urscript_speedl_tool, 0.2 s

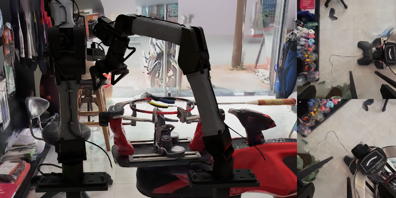R -154 320 1219, -35 90 26, 58 0 81, 91. L -286 251 1227, -4 87 49, 100 1 6, 92. Camera 1501, 0 29 96, 100 -1 0

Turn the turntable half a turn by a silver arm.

halt
